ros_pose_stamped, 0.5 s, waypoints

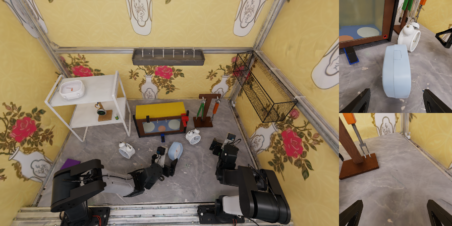R 332 -383 68, 89 -27 -38, -32 -94 -8, 92. L 245 -75 71, 75 -56 -35, -51 -83 22, 78. Camera -63 -63 801, 65 -2 -76, -2 -100 1
right_pose: {position: {x: 0.3320, y: -0.3832, z: 0.0684}, orientation: {x: 0.815, y: -0.159, z: 0.554, w: 0.057}}
right_gripper: {position: 0.0922}
left_pose: {position: {x: 0.2453, y: -0.0751, z: 0.0714}, orientation: {x: 0.805, y: -0.162, z: 0.516, w: 0.242}}
left_gripper: {position: 0.0778}

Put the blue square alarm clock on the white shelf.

right_pose: {position: {x: 0.3320, y: -0.3832, z: 0.0685}, orientation: {x: 0.815, y: -0.159, z: 0.554, w: 0.057}}
left_pose: {position: {x: 0.2719, y: -0.0934, z: 0.0569}, orientation: {x: 0.806, y: -0.161, z: 0.516, w: 0.242}}
left_gripper: {position: 0.0775}
